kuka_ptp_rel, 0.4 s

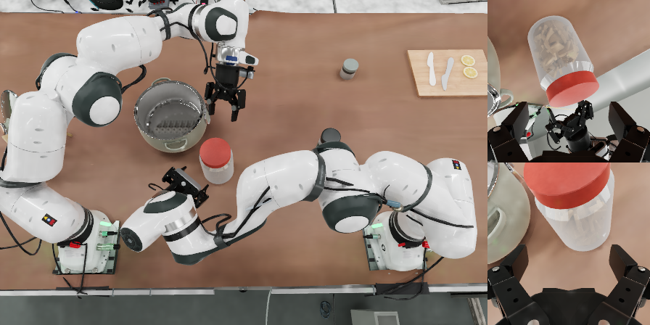R joints 81 55 21 -62 -57 82 150, 147 151 140, 68 -31 -66, -58 -78 -24, 88. L joints -33 42 -16 -72 -17 74 -10, 328 65 214, -73 13 -67, -46 -82 33, 88. Camera -223 -5 1148, 39 0 -92, 0 -100 0

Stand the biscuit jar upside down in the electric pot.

R: PTP_REL {A1 0.24, A2 2.40, A3 -0.70, A4 0.16, A5 0.04, A6 1.82, A7 1.20}
R: GRIP(87.9)
L: PTP_REL {A1 -3.71, A2 8.59, A3 -0.39, A4 8.50, A5 1.68, A6 -2.65, A7 0.07}
L: GRIP(88.0)
